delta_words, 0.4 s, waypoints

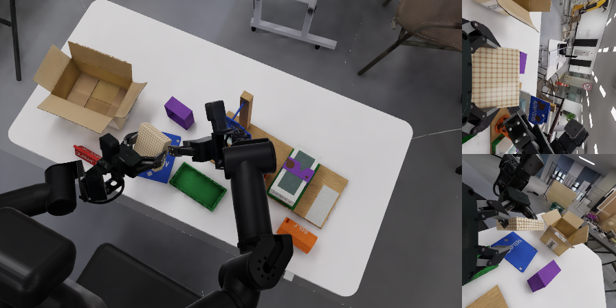R -144 1167 394, -80 56 22, 59 66 46, 53. L -217 1197 420, 66 34 67, 75 -20 -63, 93. Camera 1340, 0 95 31, 100 0 0

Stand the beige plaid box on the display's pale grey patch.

R open 1 L right 12 down 20 near 10 tipaway 1 cw 1 tipright 2 close 10
